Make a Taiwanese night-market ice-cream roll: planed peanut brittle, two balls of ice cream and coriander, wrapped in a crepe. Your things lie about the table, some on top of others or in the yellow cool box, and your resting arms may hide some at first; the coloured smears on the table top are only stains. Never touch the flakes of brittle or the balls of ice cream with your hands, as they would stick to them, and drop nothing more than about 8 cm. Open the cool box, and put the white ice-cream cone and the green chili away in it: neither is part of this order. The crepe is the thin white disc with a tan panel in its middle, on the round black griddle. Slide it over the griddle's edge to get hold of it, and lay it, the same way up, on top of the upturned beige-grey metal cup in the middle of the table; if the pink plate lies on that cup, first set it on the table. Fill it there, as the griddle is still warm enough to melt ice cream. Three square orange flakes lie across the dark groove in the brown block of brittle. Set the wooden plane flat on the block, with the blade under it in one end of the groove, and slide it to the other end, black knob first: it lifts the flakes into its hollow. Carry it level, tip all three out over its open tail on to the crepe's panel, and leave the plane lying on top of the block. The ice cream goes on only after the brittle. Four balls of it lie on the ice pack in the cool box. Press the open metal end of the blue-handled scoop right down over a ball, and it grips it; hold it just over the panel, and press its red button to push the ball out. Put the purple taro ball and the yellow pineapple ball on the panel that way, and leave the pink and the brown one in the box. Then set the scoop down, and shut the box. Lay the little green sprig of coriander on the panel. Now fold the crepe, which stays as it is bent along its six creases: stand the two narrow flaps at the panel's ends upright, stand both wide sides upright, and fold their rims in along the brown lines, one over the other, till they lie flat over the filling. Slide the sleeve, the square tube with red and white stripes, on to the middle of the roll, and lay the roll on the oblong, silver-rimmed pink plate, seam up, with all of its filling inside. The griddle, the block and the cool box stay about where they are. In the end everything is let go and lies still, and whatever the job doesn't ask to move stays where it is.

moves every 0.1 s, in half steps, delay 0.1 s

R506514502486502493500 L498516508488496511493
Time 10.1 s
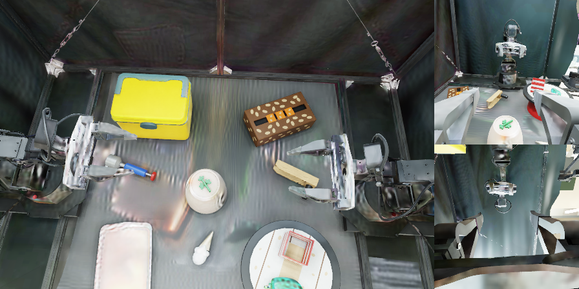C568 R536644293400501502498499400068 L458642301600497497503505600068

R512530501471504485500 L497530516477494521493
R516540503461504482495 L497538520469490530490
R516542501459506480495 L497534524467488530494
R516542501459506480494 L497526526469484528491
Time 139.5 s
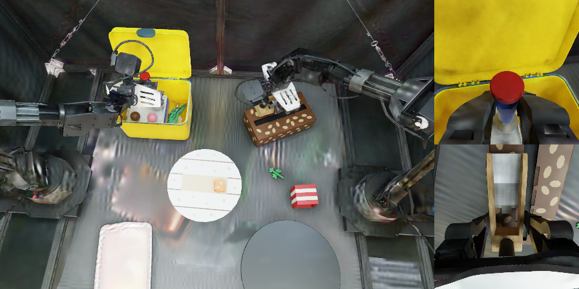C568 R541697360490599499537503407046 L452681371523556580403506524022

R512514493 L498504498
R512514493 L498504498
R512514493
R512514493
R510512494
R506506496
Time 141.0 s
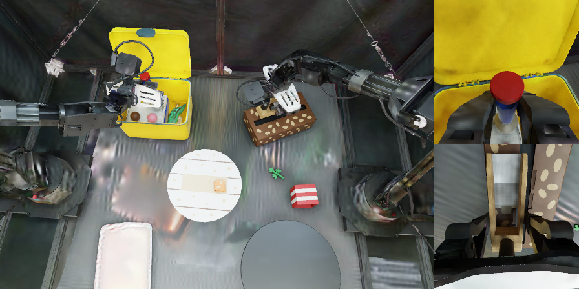C568 R542699360491600497537501407047 L451681370523556579403505524022

R500502500500500500514 L502414500
L508420504502498490490
L514416495504504490490
L517410487504510490490
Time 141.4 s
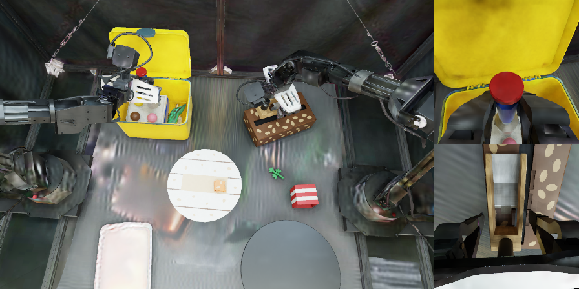C568 R542699359491600497537501407063 L450674369521559578403502525022

L521394481504512490490
R500462500 L534392454504520490490
R500426502 L545394430504526490490
R494406498502500504500 L550420419504526490490
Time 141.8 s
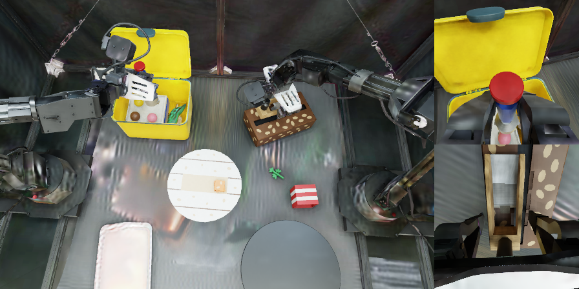C568 R543697359492600496537499407063 L454662363529559575406502534022

R488408495502502508500 L546442422502522490490
R484414491500502510500 L543458428502520492490
R486440493500500508500 L528462455504514492490
R473448479499500514488 L530466455504514490490
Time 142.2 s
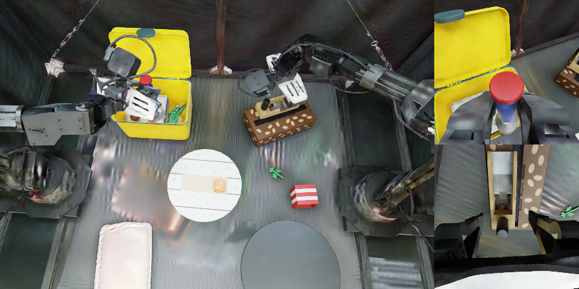C568 R542685358489599495537499407063 L461657349539559570412503547022

R462450464495500522488 L534468448504514490490
R452440454493500528492 L541470432504518490490
R462456464495500520500 L532470452504514490490
R462462460495498518489 L534472454502514492490
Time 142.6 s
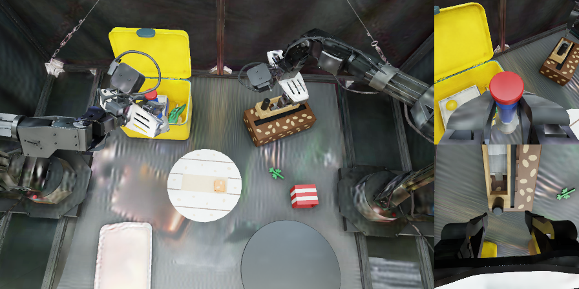C568 R537677353478597492536500407051 L465656339547559566417503556022

R456460452493498522489 L536476448502514492490
R449454442491498526494 L545476432502518492490
R462466456493498518500 L536476450502514492490
R462468456493498520489 L534476452502512492490
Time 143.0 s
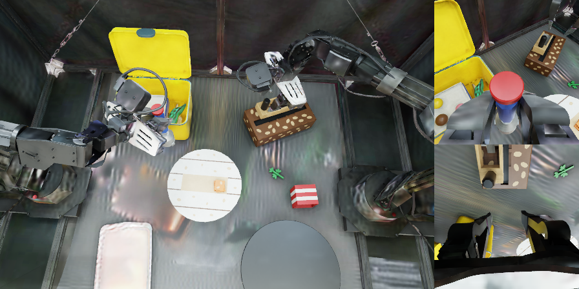C568 R531671347467594488536501407041 L470656328553559561423504563022

R458464450491500522489 L537476446502514492490
R451458440491500526494 L545476430502518492490
R464468456493498518500 L536476450500514492490
R462468454493498520489 L534480452500514492490
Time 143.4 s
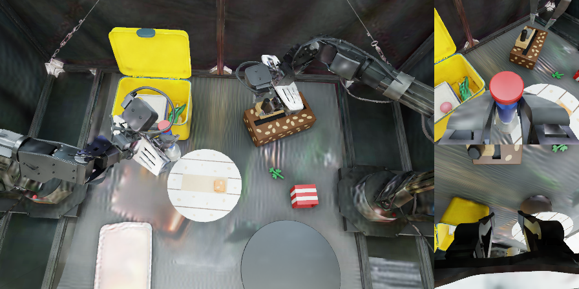C568 R524666339456588484536501407031 L475656318558559556429503570022

R458464450491500522489 L537482446500514492490
R449456440489500527494 L545486430500518492490
R464468454493498518500 L536482448500514492490
R464468452491498520489 L528482465500510490490
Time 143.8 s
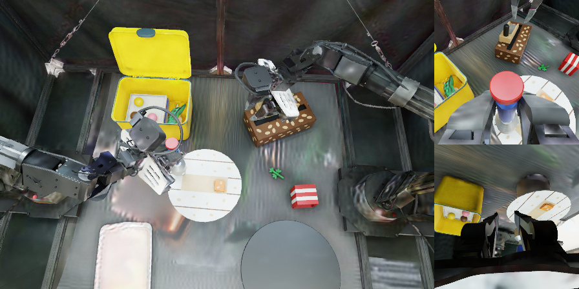C568 R518661332445581480536501407021 L480658308563559551436503576022

R457462446491500524489 L525484475500508490490
R451458438489498527493 L525488475500508492490
R447454434489498529494 L523494477500506492490
R447454434489498529494 L519498485500504492490
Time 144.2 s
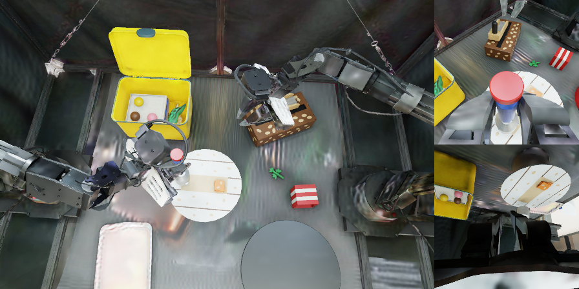C568 R511655325435572476535501406009 L482660303565559547439503579022

R449456436489498529500 L517502489500502492490
R451454436489498529496 L512494495500500492490
R451456438487498529500 L508490500500500494490
R453456440489498527500 L506486502
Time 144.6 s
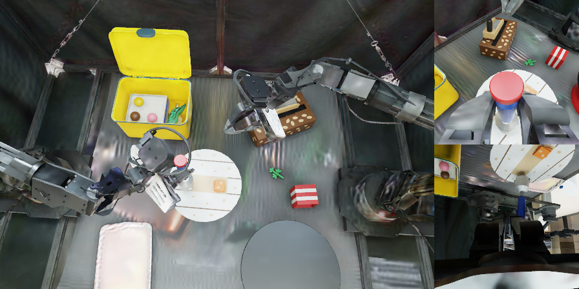C568 R503648315424559472536501407000 L484662301566558547440504580022

R468470456491500518500 L506486504
R474472461493500516500 L506484504502500494490
R476474465495498514500 L506484504500500494490
R476476465495498514500 L506486504
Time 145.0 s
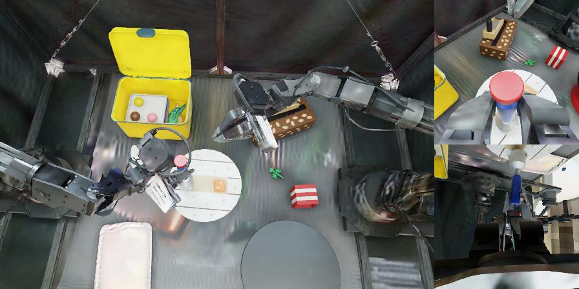C568 R497643309418549470535501406000 L484662301567558547440504580022

R480478467495498512500 L506486504
R483482473494498510500 L504486504
R487484475496498508500 L504486504
R487486477496498506500 L506484504
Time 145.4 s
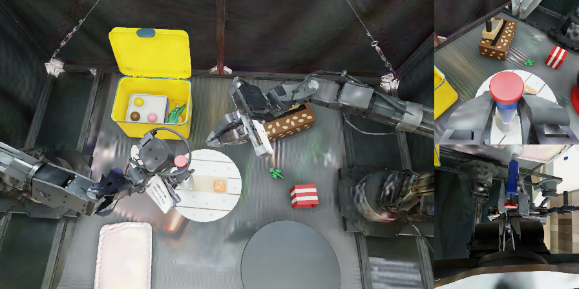C568 R494640305415542468536501407000 L484662301567558546440504580022

R487488477496498506500 L506484504
R487488479496498506500 L506484504
R489490481496498506500 L506484504
R491494484 L506484504
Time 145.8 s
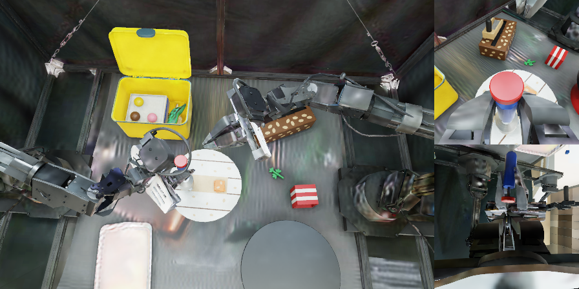C568 R493638303414539468535501407000 L484662301567558546440504580022

R495500486 L504486504
R495500488 L504488504
R497502488 L502488502
R495500488 L502488504
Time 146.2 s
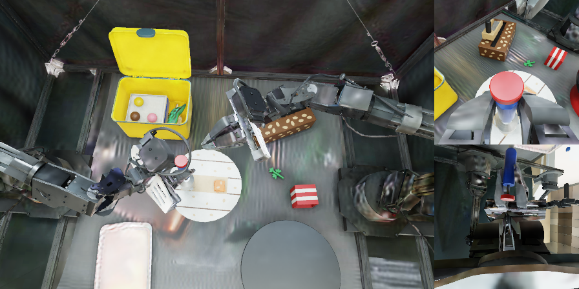C568 R492638303413538468535501407000 L484662301567558546441505580022

R495500488 L502488502
R495500488 L502488502
R498502490 L502488502
R498502490 L502488502
R498502490 L502488502
R498502492 L502488502
R498502492 L502488502
R498502494 L502488502
R498502494 L502488502
R498502494 L502488502
R498502496 L502488502
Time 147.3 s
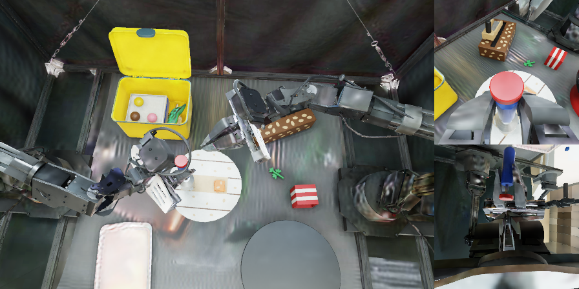C568 R492638302413537467536501407000 L484662301567558546441505580022

L502488502
L502488502
L502488502
L502488502
L500498504510498498490
L498506504520496497490
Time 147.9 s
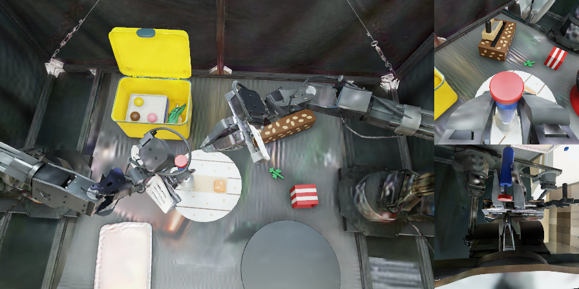C568 R492638302414537467536501407000 L485662301567557547440505580022

L498510502516496499490
L498508496510500500490
R476500491
R451500480
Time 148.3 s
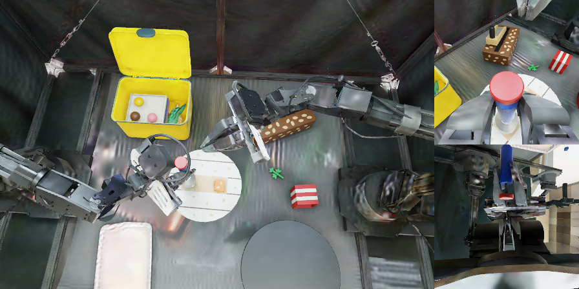C568 R491638301414538467536501407000 L485662302567553552439500579022

R433498473
R431496473
R453496484
R478504495
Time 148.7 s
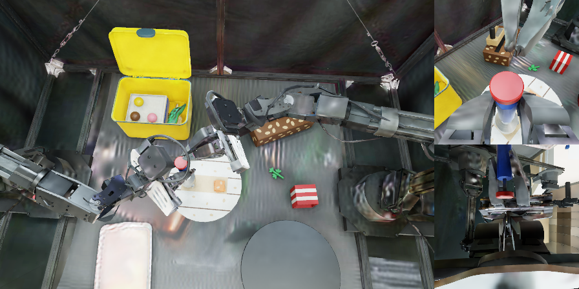C568 R481639297414538466537500407000 L484662302567552552439499579022

R494514502
R498520504
R500530502
R500532502
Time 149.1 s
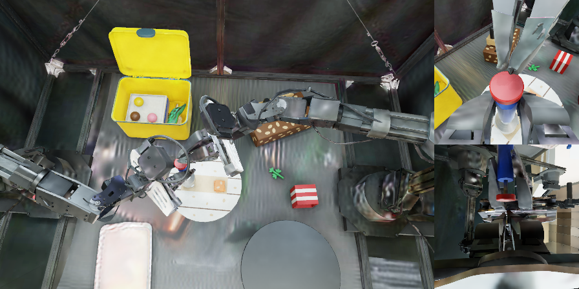C568 R479642297413537466537501407000 L484663302567552552439499579022

R502532502
R502520502
R502520502
R502520502
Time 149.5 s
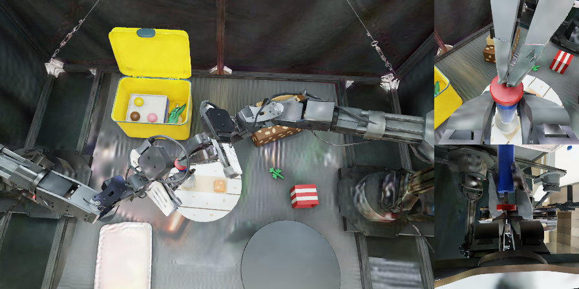C568 R479645297413537466536501407000 L484663302567552552439499579022

R502522502
R502524502
R502524502
R502526502
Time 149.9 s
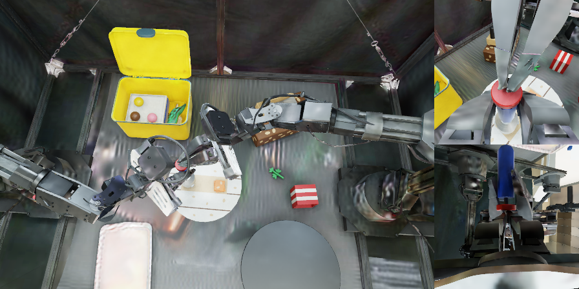C568 R479648297413536466536501407000 L484663302567552552439499579022

R504520502
R504518502
R504516502
R504518500
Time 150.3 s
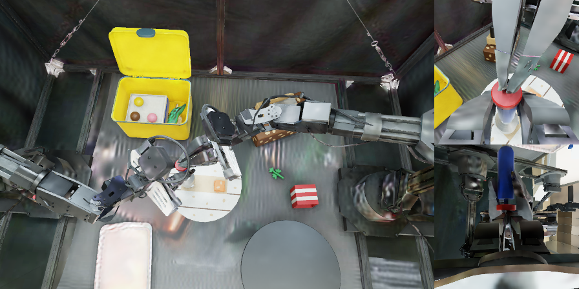C568 R479648297413535467536501407000 L484663302567553552439499579022

R504518500
R502514502
R502514502
R504516502
R502514502
R502514502
R504516502
R502514502
R502514502
R504516502
R502514502
R502514502
R504516502
R504484502
R504454502
R502458502
R525448511
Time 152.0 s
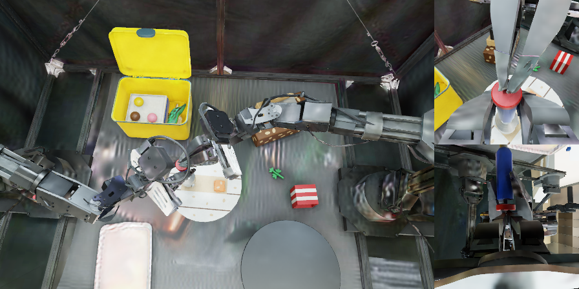C568 R479647297414538466536499407000 L485663302568552553439498579022

R547434518504500506500
R541442518502502506500
R553462527 L498484500
R566478531 L500466500
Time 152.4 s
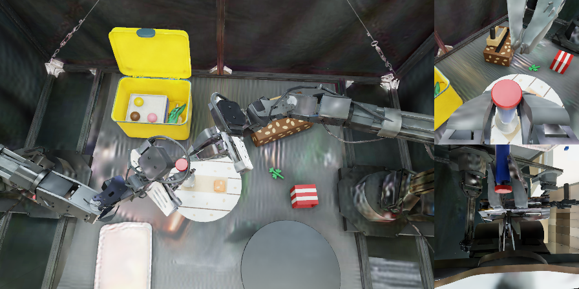C568 R485640298414538466537501407000 L484663302567552553439499579022

R564478531 L500460500
R537482522 L494446508
R516488509 L489432519498496500490
R506490506 L489434519
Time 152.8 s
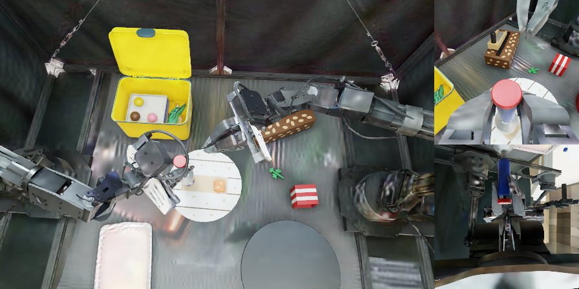C568 R493638301414538466536500407000 L484655302567552552439498579022

R506490506 L476454539498488500490
R504490506 L465472558500484500490
R504492508 L457478572500480500490
R504490508 L469490554500486500490
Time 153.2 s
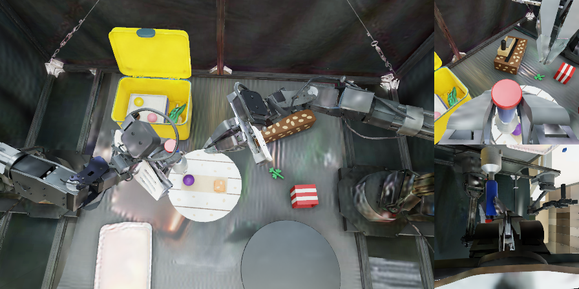C568 R493638301414538466537500407000 L480647308564552556434500575022

R504490508 L467506554500486502490
R504490508 L461516558502486504490
R504490508 L451518572502482504490
R504490508 L465514554500486502490
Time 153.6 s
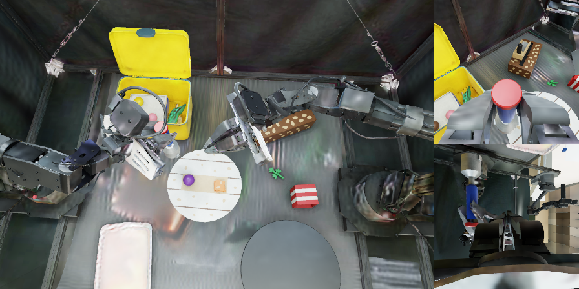C568 R493638301414538466537500407000 L474646318559552561428500569022

R502492506 L465516554500486502490
R502496502 L461520560502484504490
L451522572502480504490
L465518554500486502490
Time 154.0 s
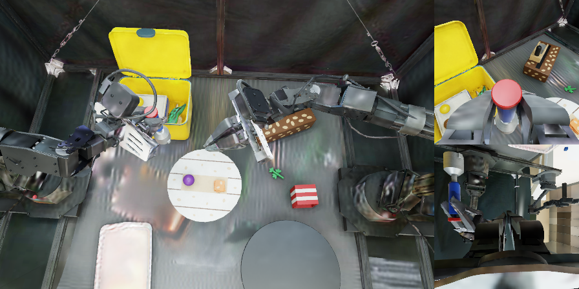C568 R494637302413537467536501407000 L467647328553552567422500562022

L466518552500486502490
L463520558500484502490
L455522570500482504490
L467518554500486504490
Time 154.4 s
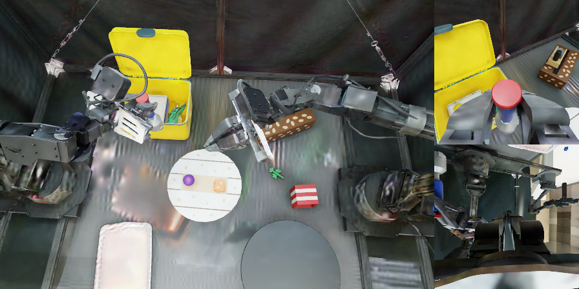C568 R494637302413537467536501407000 L461649338546552572416500554022

L466518552500486504490
L463524556500486504490
L451524570500482504490
L464520552500486504490
